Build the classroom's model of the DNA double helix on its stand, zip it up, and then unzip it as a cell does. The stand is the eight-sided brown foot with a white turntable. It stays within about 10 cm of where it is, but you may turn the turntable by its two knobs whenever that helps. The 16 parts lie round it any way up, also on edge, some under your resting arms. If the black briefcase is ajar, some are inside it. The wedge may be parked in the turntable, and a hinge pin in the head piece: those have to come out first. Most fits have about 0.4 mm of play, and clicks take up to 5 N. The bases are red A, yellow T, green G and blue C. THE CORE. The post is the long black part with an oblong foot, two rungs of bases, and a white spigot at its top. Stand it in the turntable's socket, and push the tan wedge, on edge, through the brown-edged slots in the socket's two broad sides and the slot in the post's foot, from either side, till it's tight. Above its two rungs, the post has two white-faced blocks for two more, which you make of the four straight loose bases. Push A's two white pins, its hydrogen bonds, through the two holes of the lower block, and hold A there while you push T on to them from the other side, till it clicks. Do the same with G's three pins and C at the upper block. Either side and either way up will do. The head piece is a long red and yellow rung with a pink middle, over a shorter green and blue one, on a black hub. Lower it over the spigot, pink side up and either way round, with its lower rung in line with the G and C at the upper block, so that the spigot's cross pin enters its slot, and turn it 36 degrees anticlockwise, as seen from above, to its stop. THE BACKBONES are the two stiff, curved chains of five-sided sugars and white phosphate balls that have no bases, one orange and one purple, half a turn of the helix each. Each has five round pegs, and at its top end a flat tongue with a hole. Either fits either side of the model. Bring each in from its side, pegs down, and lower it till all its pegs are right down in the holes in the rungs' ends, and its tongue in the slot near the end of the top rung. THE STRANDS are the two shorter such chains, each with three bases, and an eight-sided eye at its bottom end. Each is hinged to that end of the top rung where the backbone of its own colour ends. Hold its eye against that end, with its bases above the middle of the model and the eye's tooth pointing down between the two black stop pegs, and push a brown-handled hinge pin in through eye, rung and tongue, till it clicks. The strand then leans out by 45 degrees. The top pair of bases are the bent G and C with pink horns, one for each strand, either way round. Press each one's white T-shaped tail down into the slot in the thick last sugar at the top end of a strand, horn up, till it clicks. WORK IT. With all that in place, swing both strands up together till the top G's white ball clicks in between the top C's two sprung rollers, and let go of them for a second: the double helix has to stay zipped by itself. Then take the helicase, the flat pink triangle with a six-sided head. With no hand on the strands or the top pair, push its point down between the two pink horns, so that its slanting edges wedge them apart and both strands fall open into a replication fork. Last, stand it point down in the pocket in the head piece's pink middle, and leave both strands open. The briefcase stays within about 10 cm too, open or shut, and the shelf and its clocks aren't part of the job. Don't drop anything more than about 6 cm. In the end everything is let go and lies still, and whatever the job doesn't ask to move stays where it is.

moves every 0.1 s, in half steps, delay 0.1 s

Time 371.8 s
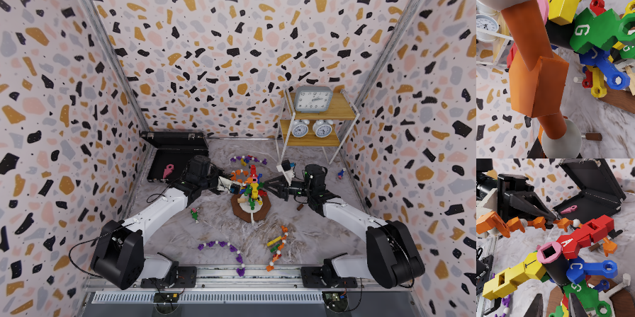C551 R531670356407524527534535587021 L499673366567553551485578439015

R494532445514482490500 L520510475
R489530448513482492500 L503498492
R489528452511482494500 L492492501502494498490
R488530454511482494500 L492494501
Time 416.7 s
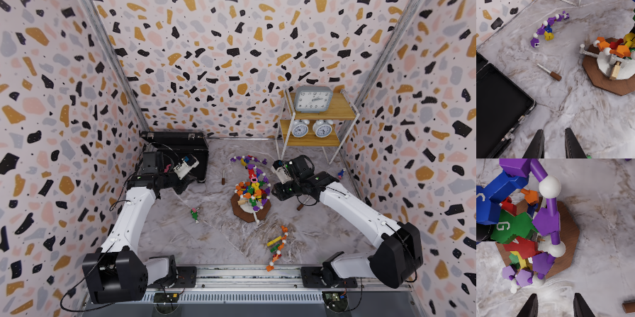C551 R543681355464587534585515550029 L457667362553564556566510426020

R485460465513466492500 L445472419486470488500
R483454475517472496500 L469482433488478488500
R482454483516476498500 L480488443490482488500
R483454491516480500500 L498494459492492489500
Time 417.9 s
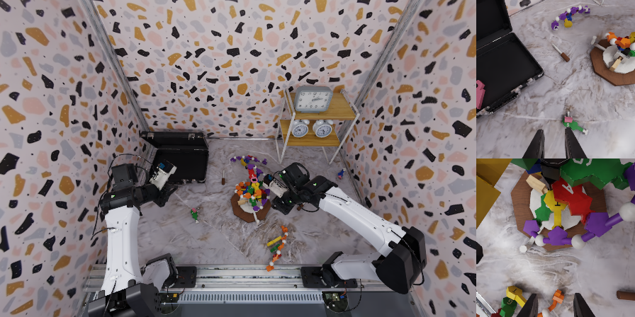C551 R541682341469592523566503575029 L444661348543565562581502441020

R486460496516478500500
R483470477517458492500
R480480459516440484500
R477486450517428482500
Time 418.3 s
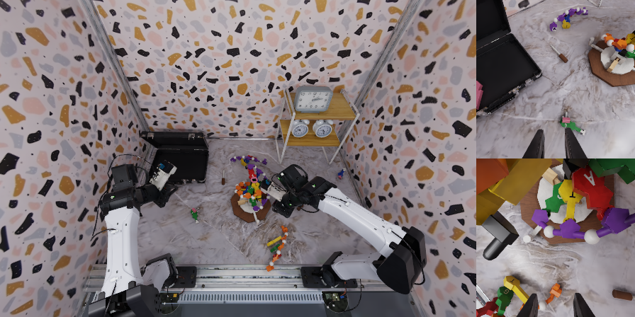C551 R541683336473594519551497586029 L445661348544565562581501441020

R479490448515428482500
R485496447513424480500
R490502442512418475500
R495508437510412473500
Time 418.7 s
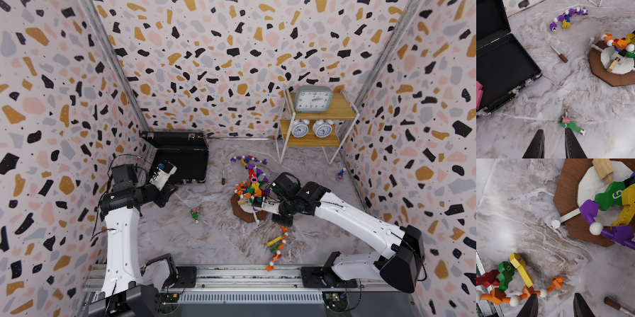C551 R539684327479597513519491598029 L445661348544565562581501441020

R500514433506408473500
R505518434504406470500
R511518435502406470500
R513514437500408472500
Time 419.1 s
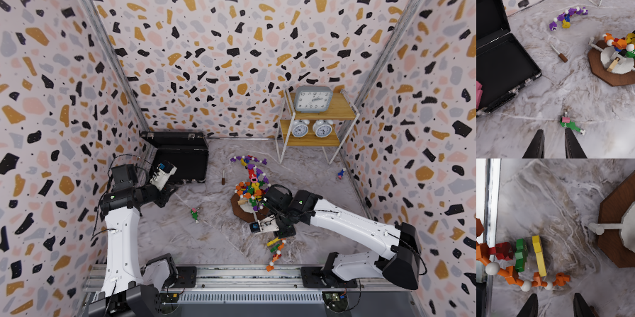C551 R539688316489599507471490595029 L445661348544565562581501441020

R517510440500410474500
R516508446497420477500
R515506452497428479500
R510504461496442483500
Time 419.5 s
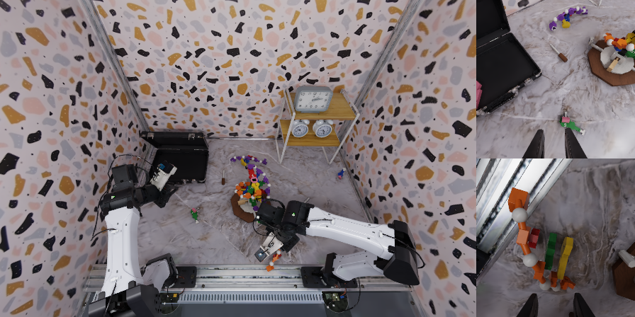C551 R541691306501600504432498573029 L445661347544565562581501441020

R507502465498452488500
R506500473497462492500
R505498477497470493500
R504496486499480496500
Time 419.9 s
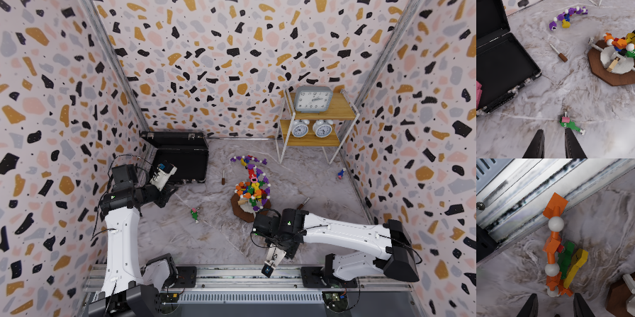C551 R543692301508600504415505553029 L445661347544565562581501441020

R501496490498488498500
R501496494
R501494496
R501494496
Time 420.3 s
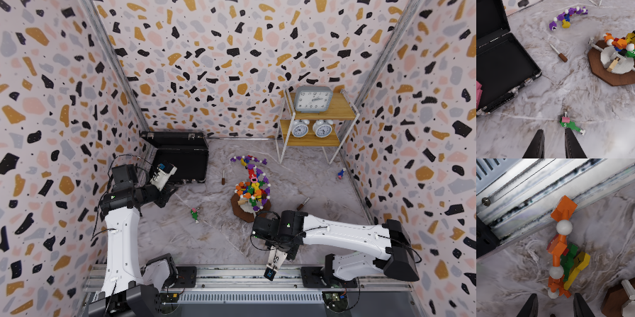C551 R543692300509600504413506549029 L445661348544565562581501441020

R501494496
R499494496
R498494498
R496494497
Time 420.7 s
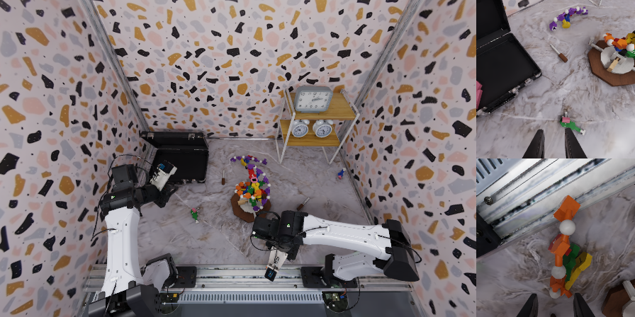C551 R544692300510599504413507548029 L445661348544565562581501441020

R496494499
R494494499
R494494499
R494496499
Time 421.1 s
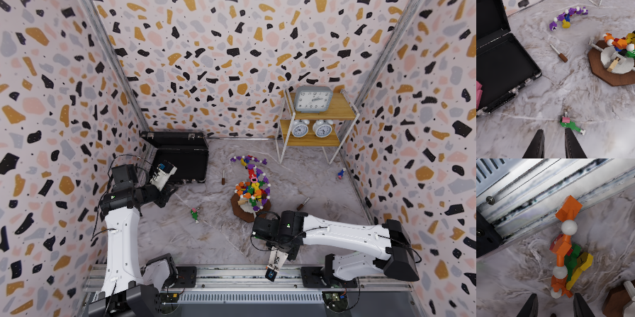C551 R544692300510599504412507548029 L445661348544565562581501441020

R496496499
hold
hold
hold
hold
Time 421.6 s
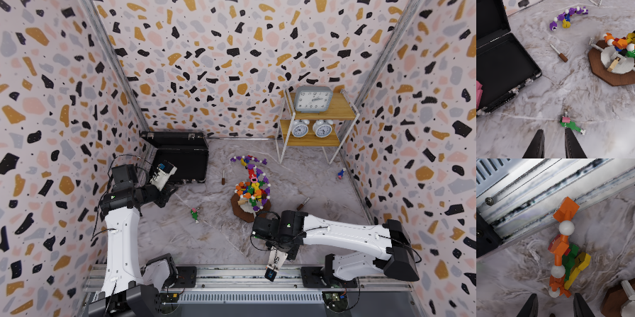C551 R543692300509600503412507548029 L445661348544565562581501441020

hold
R491518505501500506500
R485532508503500510500
R480542509504500515500
R491544507503500508500
R495538505501500506500
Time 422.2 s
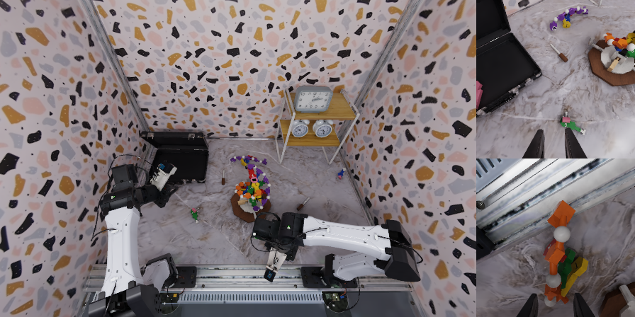C551 R542696300506600504412503548029 L445661348544565562581501441020

R499532504
R503530505
R504526503
R506526503500500500500
